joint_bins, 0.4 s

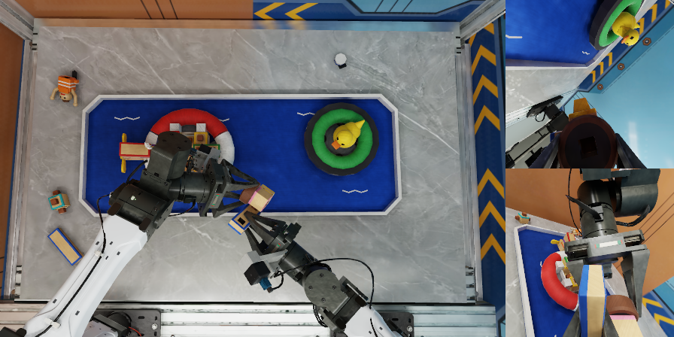R joints 47 77 25 46 -3 -33, 264 -5 193, 63 77 -10, 68 -49 54, 15. L joints -26 102 73 -24 56 -85, 322 -1 175, -4 -89 -45, 65 -37 66, 51. Camera 301 -10 860, 10 -1 -100, 1 -100 1

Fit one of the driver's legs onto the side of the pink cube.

129 127 129 126 130 128 0 128 128 129 126 129 129 28
